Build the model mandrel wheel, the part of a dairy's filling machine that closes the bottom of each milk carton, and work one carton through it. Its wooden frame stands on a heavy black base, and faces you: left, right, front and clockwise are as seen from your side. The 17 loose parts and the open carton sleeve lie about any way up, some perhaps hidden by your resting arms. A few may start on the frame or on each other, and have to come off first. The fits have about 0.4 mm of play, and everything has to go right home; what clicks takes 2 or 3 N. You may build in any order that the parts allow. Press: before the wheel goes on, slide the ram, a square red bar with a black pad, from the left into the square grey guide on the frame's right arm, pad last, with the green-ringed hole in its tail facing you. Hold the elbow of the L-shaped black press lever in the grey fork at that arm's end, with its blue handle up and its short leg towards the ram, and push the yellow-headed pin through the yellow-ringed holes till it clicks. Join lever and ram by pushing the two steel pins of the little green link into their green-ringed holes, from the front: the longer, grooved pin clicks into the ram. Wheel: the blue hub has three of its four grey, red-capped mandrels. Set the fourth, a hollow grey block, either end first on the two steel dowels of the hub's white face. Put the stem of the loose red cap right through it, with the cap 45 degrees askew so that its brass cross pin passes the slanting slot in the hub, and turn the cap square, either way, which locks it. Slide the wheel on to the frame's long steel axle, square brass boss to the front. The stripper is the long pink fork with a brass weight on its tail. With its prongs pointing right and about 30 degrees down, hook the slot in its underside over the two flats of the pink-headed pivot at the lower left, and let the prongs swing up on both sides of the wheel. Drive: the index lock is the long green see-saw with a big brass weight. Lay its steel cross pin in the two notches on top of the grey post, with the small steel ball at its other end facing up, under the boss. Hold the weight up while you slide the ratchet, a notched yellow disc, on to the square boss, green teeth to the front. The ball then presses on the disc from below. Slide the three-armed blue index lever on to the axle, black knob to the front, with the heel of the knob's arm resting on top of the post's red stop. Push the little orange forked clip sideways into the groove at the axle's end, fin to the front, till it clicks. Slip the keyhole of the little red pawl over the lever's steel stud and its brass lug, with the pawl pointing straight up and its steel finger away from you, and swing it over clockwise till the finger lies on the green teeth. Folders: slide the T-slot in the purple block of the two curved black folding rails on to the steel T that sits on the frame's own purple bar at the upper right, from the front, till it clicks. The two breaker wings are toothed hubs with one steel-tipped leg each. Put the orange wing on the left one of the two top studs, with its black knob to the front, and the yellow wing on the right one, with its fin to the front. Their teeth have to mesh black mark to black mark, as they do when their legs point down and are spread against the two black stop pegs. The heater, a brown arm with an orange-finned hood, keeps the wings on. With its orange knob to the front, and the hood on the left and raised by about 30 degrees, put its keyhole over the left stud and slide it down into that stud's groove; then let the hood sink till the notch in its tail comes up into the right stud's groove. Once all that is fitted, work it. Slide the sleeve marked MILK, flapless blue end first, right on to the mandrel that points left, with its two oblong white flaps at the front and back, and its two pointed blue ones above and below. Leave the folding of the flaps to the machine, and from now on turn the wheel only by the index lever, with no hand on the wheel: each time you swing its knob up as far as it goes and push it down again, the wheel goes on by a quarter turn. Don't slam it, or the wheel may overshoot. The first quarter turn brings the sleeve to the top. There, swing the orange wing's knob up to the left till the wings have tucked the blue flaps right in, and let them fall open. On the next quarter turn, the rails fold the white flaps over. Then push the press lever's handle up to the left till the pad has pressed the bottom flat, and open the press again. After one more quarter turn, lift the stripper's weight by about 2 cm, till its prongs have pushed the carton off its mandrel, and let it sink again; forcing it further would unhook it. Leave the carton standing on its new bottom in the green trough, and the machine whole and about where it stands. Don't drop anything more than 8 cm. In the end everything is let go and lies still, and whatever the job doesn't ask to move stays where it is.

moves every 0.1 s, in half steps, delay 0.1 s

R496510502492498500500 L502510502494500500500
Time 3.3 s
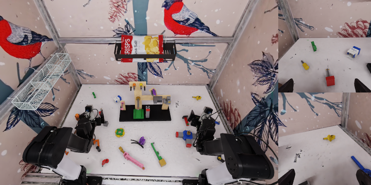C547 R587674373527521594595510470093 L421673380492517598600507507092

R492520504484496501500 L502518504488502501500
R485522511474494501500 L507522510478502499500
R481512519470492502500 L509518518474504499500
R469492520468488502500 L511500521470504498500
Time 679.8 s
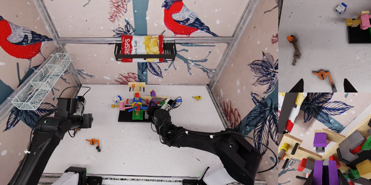C547 R512650376485517597558581495030 L424649348501580561600501496060

R481490527502494504490
R481490527502494504490
R481492521500494502490
R483492517500494502490
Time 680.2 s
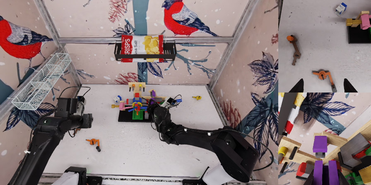C547 R512650379485516597558582495030 L424649348501580561600501496060

R483494515500494502490
R485498513
R483498511
R482498509
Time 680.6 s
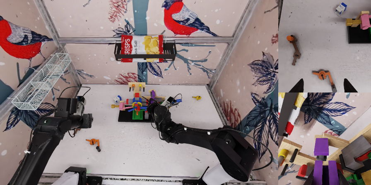C547 R512649380484516598557582496030 L424649348501580561600501496060

R482498509
R482498509
R482498509
R482498509
R482498509
R482498509
R486500507
R490504503
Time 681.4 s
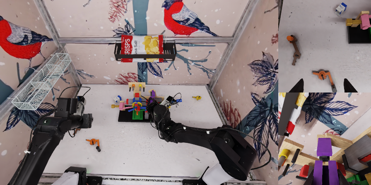C547 R511648381483515597557582497030 L424649348501580561600501496060

R496504500
R498504500
hold
hold
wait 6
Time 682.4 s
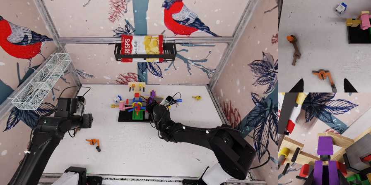C547 R510649381482516597557582497030 L424649348501580561600501496060

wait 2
R498498502
R498498504
R498500506
R500500506
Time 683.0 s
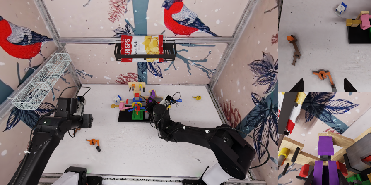C547 R510649382482516597557582497030 L424649348501580561600501496060

R502500504
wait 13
R500498502
hold
hold
hold
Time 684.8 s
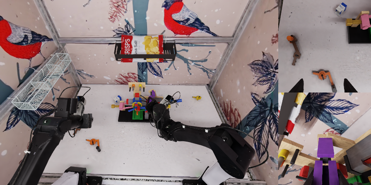C547 R510649382482516597557582497030 L424649348501580561600501496060

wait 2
R500502502
hold
R498502504
R498502506
R498502508
R499504510
R499502514
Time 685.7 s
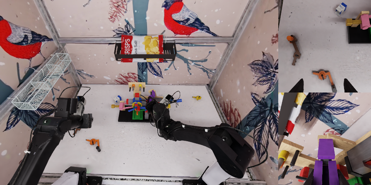C547 R510648383482516597557582497030 L424649348501580561600501496060

R499502518
R500500500
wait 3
R502500502
R504500504
R506502506500502500490
R510502505500504500490
R512506505498506498490
R512508505
R514512505496506496490
R514514505496506496490
R516518505496506496490
R518520507494506494490
R518522507494508494490
R520526507494508492490
R520528505494508492490
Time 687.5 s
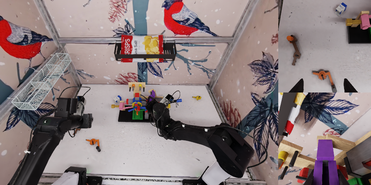C547 R510649384482517597557582496030 L424649348501580561600501496060

R520530503492508492490
R522534505492508492490
R522536505491510490490
R522536503491510490490
R524538503489510491490
R522534503492508492490
R518530505492508492490
R516526505494506494490
R512520505496504496490
R508516506
R506510506498502498490
R504506506500502500490
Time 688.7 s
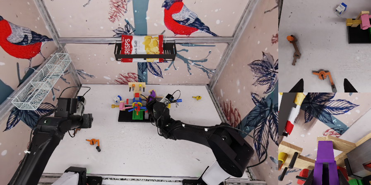C547 R511649384482517597557582496030 L424649348501580561600501496060

R502502504
R500500504
R500498504502502500490
R500500504
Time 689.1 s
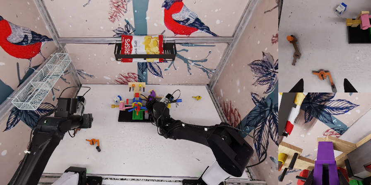C547 R510649385482517597557582496030 L424649348501580561600501496060

hold
hold
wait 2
R504498504
R508496506502504500490
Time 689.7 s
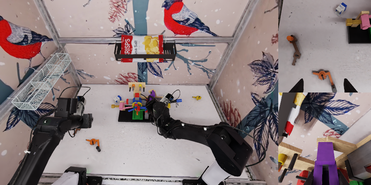C547 R510649385482516597557582496030 L424649348501580561600501496060

R510494507
R513494511
R513492517
R513492521
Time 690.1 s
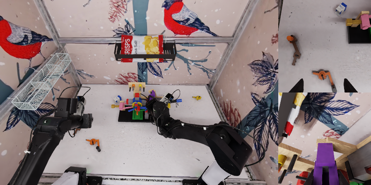C547 R511649386482516597557582497030 L424649348501580561600501496060

R513492517
R513492517
R513492517
R513492517
